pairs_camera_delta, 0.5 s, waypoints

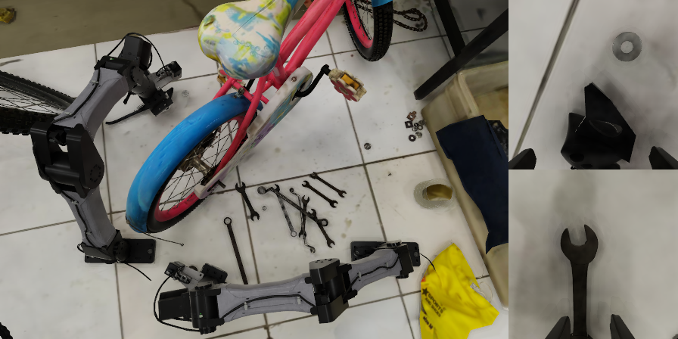R -128 307 799, -14 12 98, 42 -89 17, 33. L -304 -233 901, 4 -2 100, 61 79 -1, 90. Camera 881, 1 -21 -98

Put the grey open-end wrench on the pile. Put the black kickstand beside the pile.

R: position x=-5 y=+10 z=+13 rotation rx=+0.0 ry=-1.4 rz=+0.6 grip=+1 | L: position x=-4 y=+0 z=+7 rotation rx=+3.7 ry=+0.5 rz=-0.6 grip=+2
